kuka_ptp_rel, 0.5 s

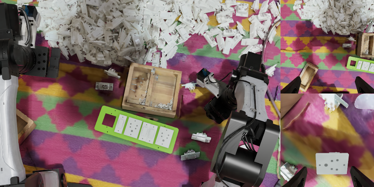R joints -12 101 63 -50 -10 -63, 308 -237 45, 8 17 -98, 77 -64 -5, 75. L joints 13 77 97 -84 5 12, 276 246 306, 44 1 -90, 0 -100 -1, 95. Camera -84 -46 1071, 37 4 -93, 12 -99 0

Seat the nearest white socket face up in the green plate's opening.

R: PTP_REL {A1 0.03, A2 0.71, A3 -0.92, A4 1.67, A5 -0.49, A6 0.12}
R: GRIP(74.3)
